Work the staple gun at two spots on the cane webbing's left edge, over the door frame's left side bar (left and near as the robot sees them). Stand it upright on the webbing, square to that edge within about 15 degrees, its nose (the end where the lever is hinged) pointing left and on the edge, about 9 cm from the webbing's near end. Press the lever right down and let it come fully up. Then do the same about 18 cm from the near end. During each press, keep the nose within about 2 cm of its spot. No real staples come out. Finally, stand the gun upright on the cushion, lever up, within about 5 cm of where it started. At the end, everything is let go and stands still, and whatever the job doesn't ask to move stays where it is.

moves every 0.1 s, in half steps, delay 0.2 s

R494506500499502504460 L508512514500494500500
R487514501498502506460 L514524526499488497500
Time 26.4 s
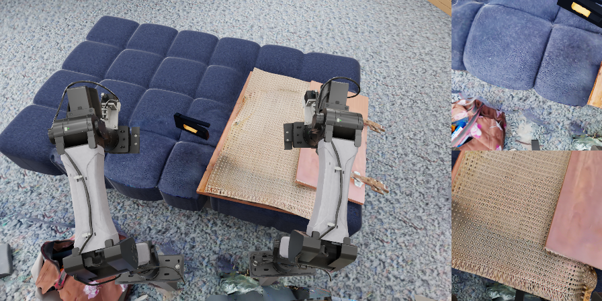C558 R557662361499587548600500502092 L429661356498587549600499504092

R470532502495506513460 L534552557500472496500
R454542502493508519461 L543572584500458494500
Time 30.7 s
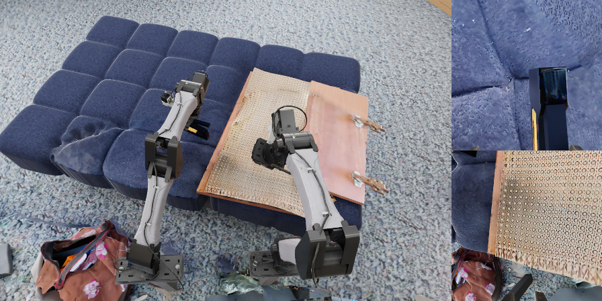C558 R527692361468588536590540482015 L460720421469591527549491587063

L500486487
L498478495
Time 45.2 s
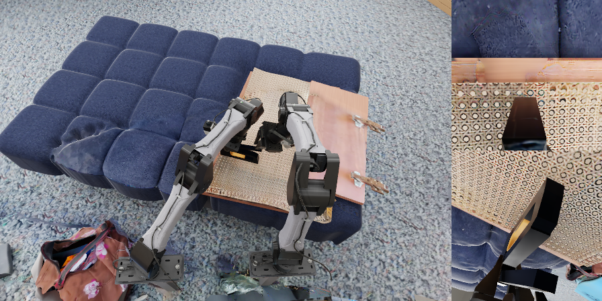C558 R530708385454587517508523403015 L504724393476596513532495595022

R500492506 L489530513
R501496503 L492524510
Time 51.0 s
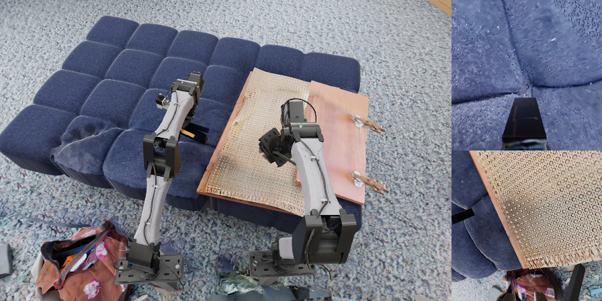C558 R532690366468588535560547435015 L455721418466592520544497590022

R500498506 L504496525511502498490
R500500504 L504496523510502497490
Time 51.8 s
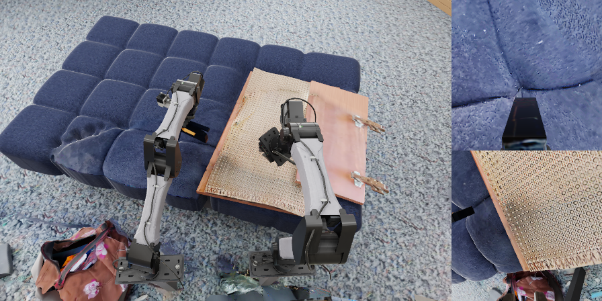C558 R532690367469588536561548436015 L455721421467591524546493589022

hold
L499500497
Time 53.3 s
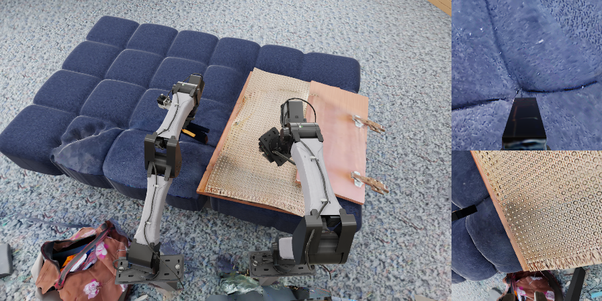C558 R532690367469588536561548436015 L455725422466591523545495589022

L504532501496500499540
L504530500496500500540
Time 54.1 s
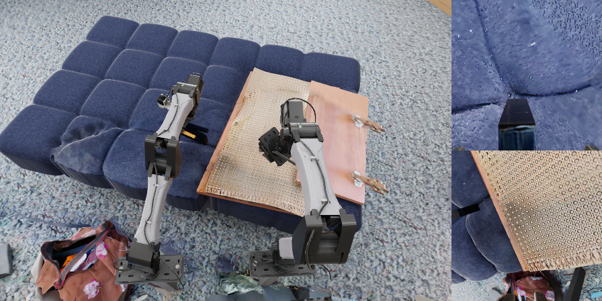C558 R532690367469588536561548436015 L455726424467591525545492589087

L522426463
L528402447
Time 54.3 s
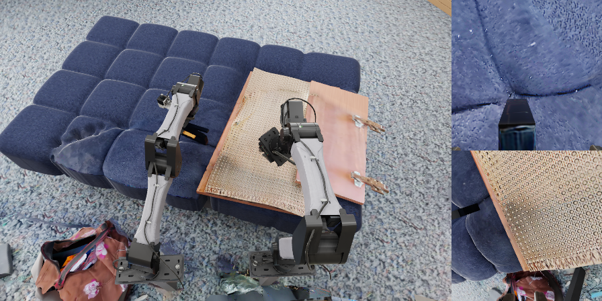C558 R532690367469588536561548436015 L455726424467591525545492589091

L538396416492498504500
L542408394485498507500
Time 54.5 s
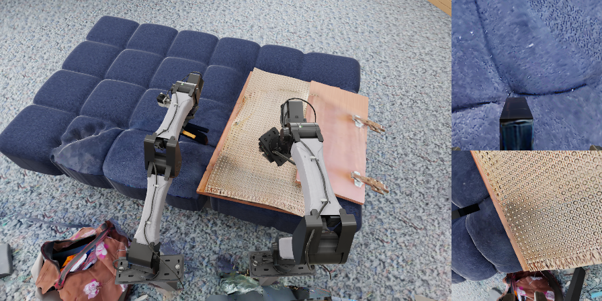C558 R532690367469588536561548436015 L455722423468591527546490588091

L536436385476498508500
L527456386471496509500
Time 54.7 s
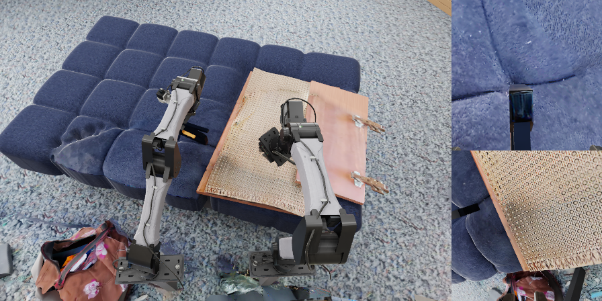C558 R532690367469588536561548436015 L458712420468590529546488588091

L514472409476496508500
L503484429480496508500
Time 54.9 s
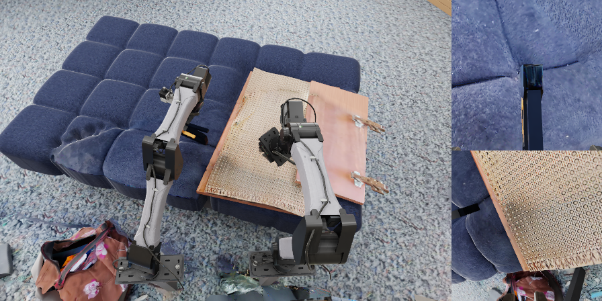C558 R532690367469588536561548436015 L462707414468591527547491588091

L500488449485496505500
L499488457488496504500
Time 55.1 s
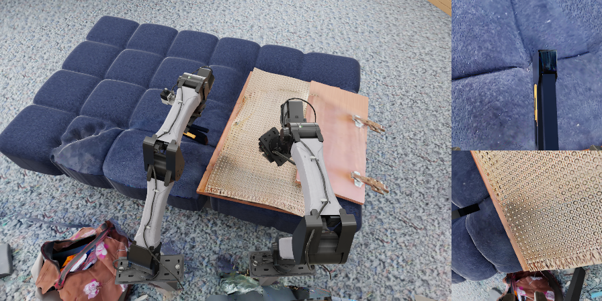C558 R532690367469588536561548436015 L463706410467591523546495588091

L501490464490498505500
L502490467492498504500
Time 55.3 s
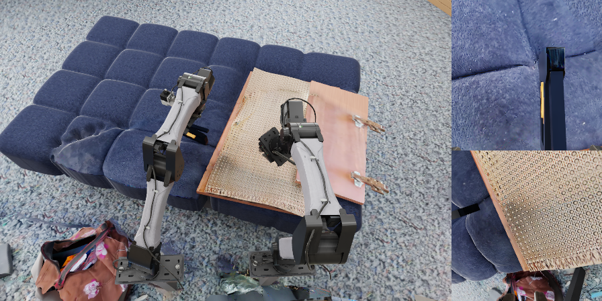C558 R532690367469588536561548436015 L463705408466592521546497589091

L503490469492498504500
L503490469492498504500
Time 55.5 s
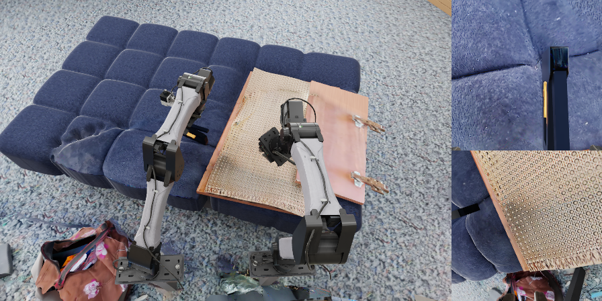C558 R532690367469588536561548436015 L463705407466592520546497589091

L503490474494500504500
L503492480
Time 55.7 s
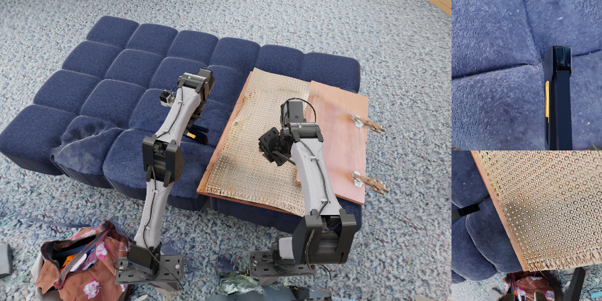C558 R532690367469588536561548436015 L463705406465592519545498589091

L499496487
L498500495
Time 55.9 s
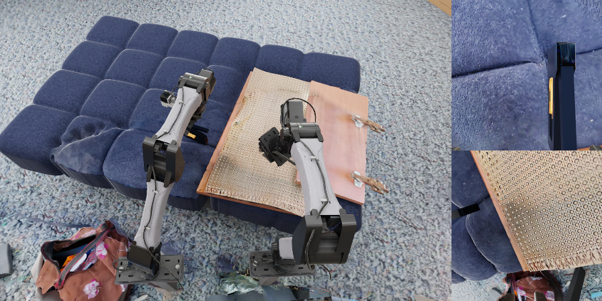C558 R532690367469588536561548436015 L463704405465592519545499589091

L495506496
L497506497
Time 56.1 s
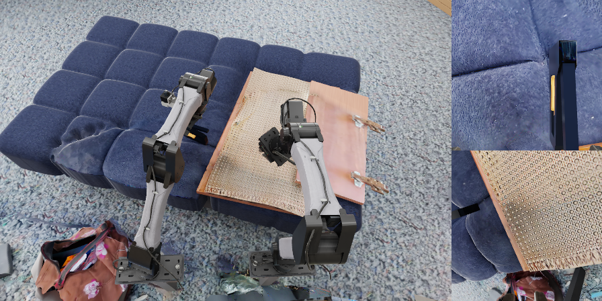C558 R532690367469588536561548436015 L463703404465592519545499589091

L497508497
L497506497
L497506497
L497506497
L497506497
L497506497
L497504497
L499504497
L498504499
hold
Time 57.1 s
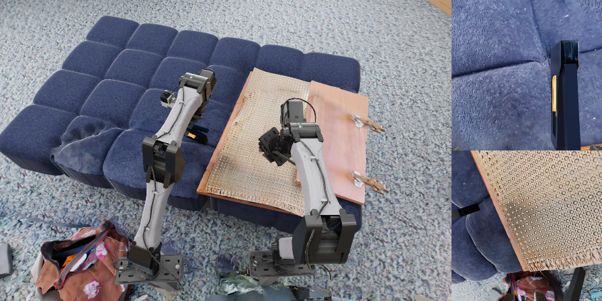C558 R532690367469588536561548436015 L463703404464592519545500589091

L498504499
hold
L498504499
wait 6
L499504497
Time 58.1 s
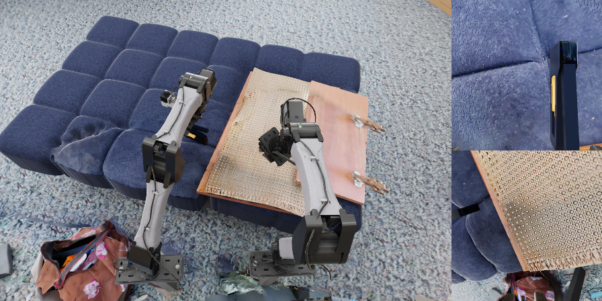C558 R532690367469588536561548436015 L463703404464591519545499589091

done
